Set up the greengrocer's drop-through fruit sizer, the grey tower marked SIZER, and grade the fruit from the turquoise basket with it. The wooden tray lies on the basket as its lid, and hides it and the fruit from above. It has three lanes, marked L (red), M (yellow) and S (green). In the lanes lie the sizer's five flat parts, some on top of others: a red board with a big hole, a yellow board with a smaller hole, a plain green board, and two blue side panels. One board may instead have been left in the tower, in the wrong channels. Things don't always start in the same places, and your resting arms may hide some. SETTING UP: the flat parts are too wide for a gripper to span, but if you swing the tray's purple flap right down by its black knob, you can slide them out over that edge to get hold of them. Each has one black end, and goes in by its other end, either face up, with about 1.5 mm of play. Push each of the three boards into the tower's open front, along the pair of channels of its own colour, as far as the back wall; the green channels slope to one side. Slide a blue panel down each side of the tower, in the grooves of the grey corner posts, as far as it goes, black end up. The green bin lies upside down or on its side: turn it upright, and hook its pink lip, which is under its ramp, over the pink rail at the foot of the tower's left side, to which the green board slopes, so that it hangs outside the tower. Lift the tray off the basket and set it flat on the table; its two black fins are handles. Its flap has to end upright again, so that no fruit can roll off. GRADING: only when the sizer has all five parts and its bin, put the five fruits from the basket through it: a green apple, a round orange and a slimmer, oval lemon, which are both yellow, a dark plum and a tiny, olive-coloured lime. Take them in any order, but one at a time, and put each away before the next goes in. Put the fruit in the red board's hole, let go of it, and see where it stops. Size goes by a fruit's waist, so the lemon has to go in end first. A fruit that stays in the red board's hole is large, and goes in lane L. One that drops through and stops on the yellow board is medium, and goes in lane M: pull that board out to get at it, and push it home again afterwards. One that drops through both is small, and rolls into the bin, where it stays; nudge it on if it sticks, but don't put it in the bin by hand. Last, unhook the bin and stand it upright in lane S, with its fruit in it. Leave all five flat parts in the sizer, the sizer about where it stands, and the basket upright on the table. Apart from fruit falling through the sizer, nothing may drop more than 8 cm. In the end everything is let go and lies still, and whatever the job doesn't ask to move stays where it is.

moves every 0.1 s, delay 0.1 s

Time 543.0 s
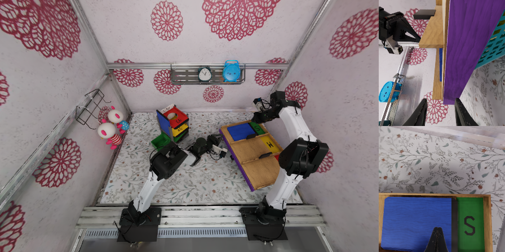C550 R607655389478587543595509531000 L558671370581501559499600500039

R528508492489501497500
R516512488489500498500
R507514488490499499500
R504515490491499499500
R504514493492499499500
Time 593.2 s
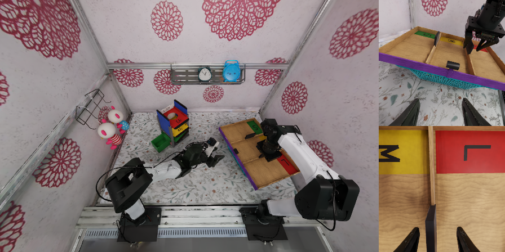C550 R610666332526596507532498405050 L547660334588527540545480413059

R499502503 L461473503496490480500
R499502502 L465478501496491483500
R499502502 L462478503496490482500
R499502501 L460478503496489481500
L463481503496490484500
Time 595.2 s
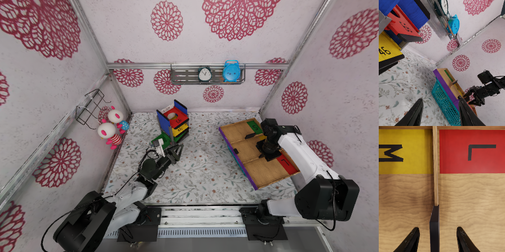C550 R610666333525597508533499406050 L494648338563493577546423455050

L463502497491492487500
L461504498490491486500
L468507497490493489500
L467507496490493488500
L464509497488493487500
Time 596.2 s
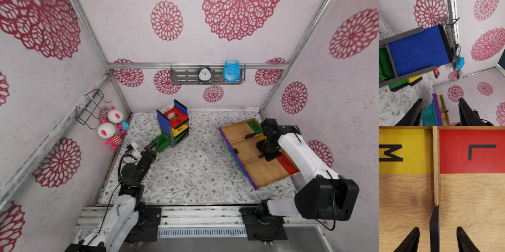C550 R610666333525597508533499406050 L462643340534490594523405481050

L475510497489496488500
L473505497491495488500
L484501497494498491500
L488498498496499493500
L489498498497499494500
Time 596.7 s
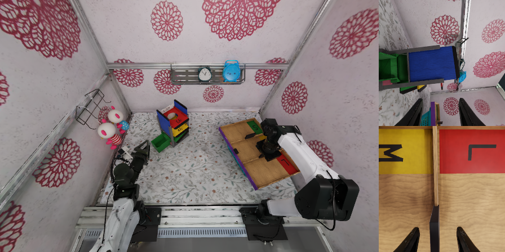C550 R610666333525597508533499406050 L451646339524497597511401494050

L487496498497498494500
L488495498498498495500
L491495497499499496500
L492495497500499497500
L492496497500499497500
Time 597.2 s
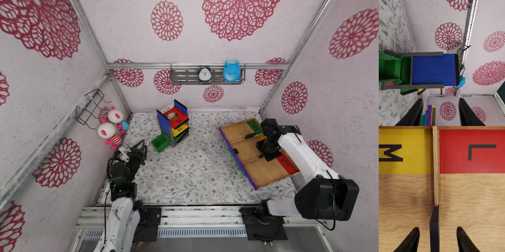C550 R610666333525597508533499406050 L446646340520501598503400500050

L492494498500499497500
L493493498
L496493498
L499494497
L500495497
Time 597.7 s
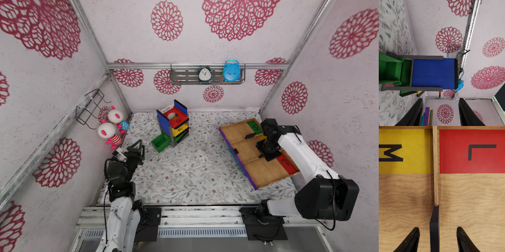C550 R610666333525597508533499406050 L443646340518501598500400501050

L500495498
L499495498
L500495498
L500495498
L500496499
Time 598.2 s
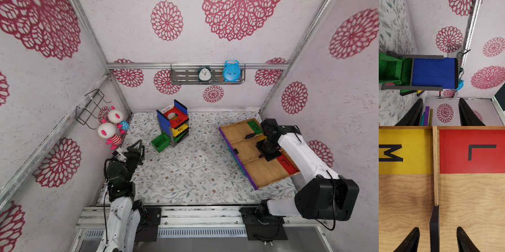C550 R610666333525597508533499406050 L443646339519502598499400502050

L500497499
hold
hold
R500500500500500500460
R500500500500500500460
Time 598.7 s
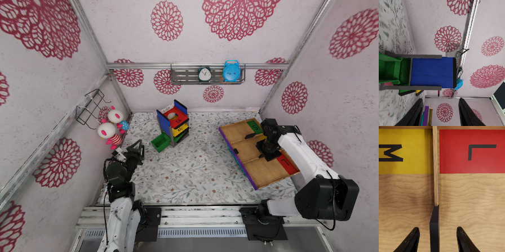C550 R610666333525597508533499406041 L443645339519500598500400500050

R500500500500500500470
R500500500500500500490
R500500500500500500492
R500500500500500500492
R500500500500500500492
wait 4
R500487500
R500474500
R499462502500497500492
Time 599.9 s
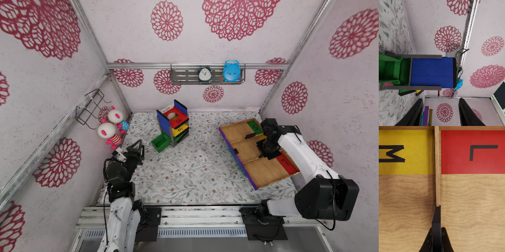C550 R610666333525597508533499406009 L443645339519500598500400500050

R499454505501495500492
R496463514503488500492
R493475522505482500492
R489486526505476500492
R487488529505473501492
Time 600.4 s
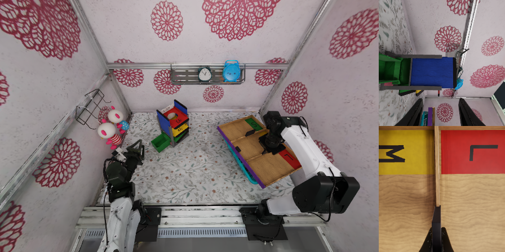C550 R610657335525597505542494410009 L443645339519500598500400500050

R481485531508471501492
R477483531510470502492
R470482525511470502492
R466482518510470503492
R461482510510470503492
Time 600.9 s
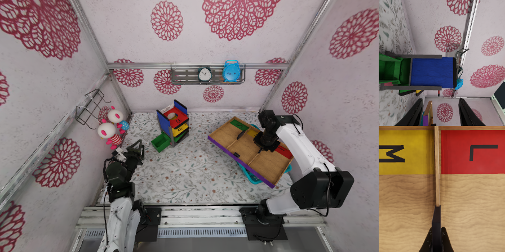C550 R604658339521597508569491429009 L443645339519500598500400500050

R457482503510470504492
R455482498510471504492
R455481495510471505492
R455482495510472505492
R455483495510472506492
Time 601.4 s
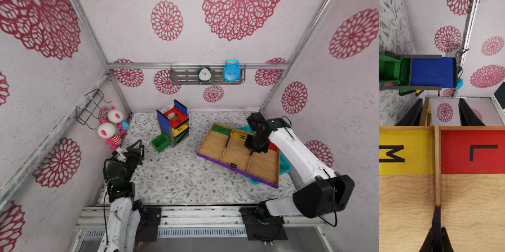C550 R590658336516598514591492458009 L443645339519500598500400500050

R454483495510472506492
R453483495509473507492
R451483495509473507492
R449484494509473508492
R446485497508476508492
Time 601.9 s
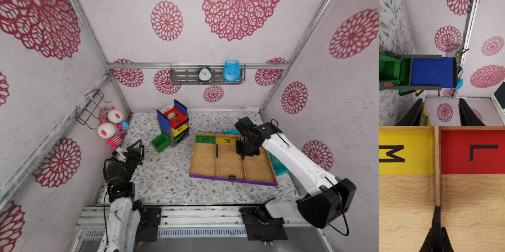C550 R575658331509598518599492492009 L443645339519500598500400500050

R445485499508479508492
R453485503508485508492
R451486508507489509492
R448485512507491509492
R452484513508493510492
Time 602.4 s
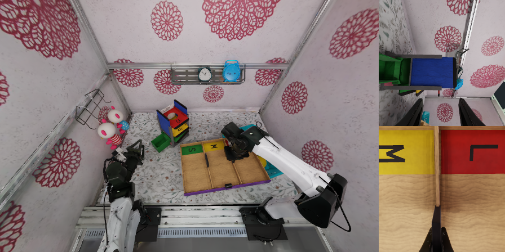C550 R562659327505598519599492514009 L443645339519500598500400500050

R448484512508494510492
R451484511507496510492
R452483512507497510492
R463483510507499509492
R468483509507499509493
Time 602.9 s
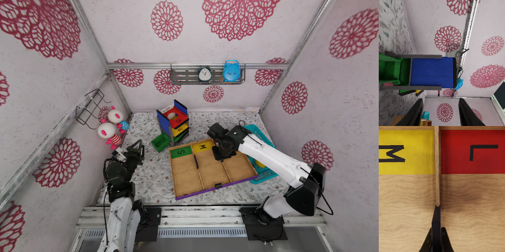C550 R546661328502598520597493525009 L443645339519500598500400500050

R470482509507500509492
R469481509507499509492
R470482509506499509492
R473482509506499509492
R474482508506500509492
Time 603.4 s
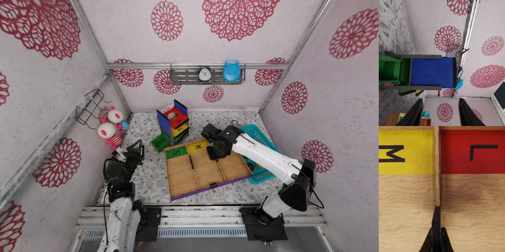C550 R540661329501598520596493526009 L443645339519500598500400500050

R475482507506499509493
R474482507506499509492
R475481507506499509492
R478481507506500509492
R481481506506500509493
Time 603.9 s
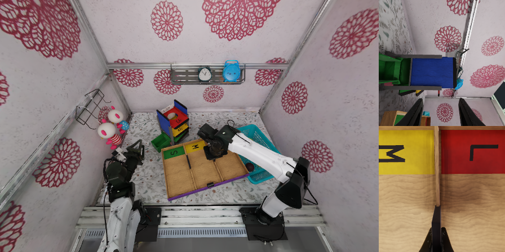C550 R537661330501598520596494528009 L443645339519500598500400500050

R483481506506500508492
R483481506506500508492
R483481506506500508492
R484481506506500508492
R486484505505500508492
R490489504504500506492
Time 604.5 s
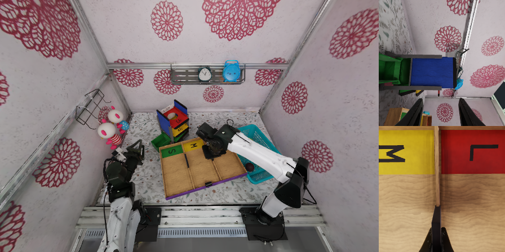C550 R534660330499598522596495528009 L443645339519500598500400500050

R495492502502500504492
R497493501501500503492
R498494500
R498496499
R499497499
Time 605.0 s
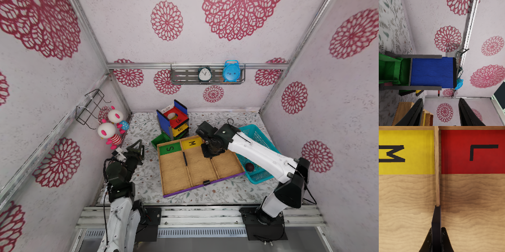C550 R532658332495597525596498527009 L443645339519500598500400500050

R500497499
R500497499
R500497500
R501498500
R501498500
hold
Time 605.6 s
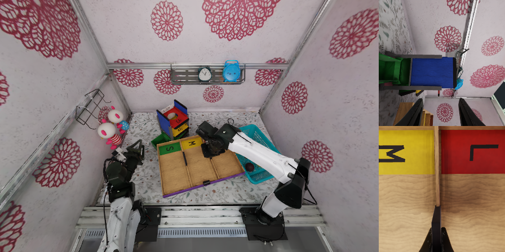C550 R532657331494597525596499527009 L443645339519500598500400500050

hold
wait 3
R495504501500499500492
R491507502500497500492
R489512503500497501492
R487517503500496500493
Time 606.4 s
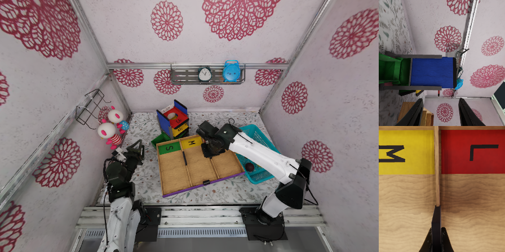C550 R532657331493596526596499527009 L443645339519500598500400500050

R490526502500497499492
R494535500499497498492
R498541499497498497492
R499538499498498497492
R497537502
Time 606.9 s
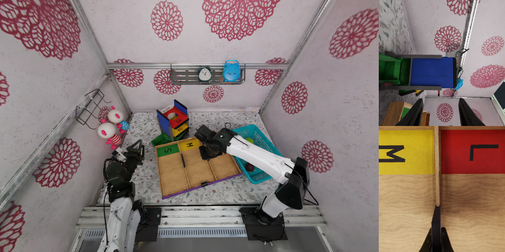C550 R529663331491596526596501529009 L443645339519500598500400500050

R496541503
R497544502
R497546502
R496545502
R496545503
